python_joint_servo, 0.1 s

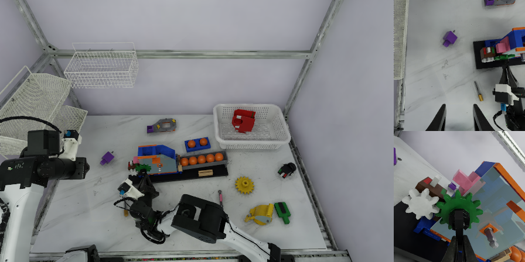R joints 72 142 79 62 66 -40, 314 154 77, 100 9 -1, 7 -73 68, 7. L joints 7 64 80 -74 4 5, 251 326 269, 52 0 -85, 0 -100 1, 31. Camera -120 -41 891, 65 -2 -76, -2 -100 1
right.servo_j([1.256, 2.486, 1.371, 1.075, 1.158, -0.704])
right.gripper.move(0.007)
left.servo_j([0.125, 1.113, 1.391, -1.299, 0.066, 0.094])
left.gripper.move(0.031)

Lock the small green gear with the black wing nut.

right.servo_j([1.258, 2.488, 1.373, 1.069, 1.146, -0.480])
right.gripper.move(0.000)
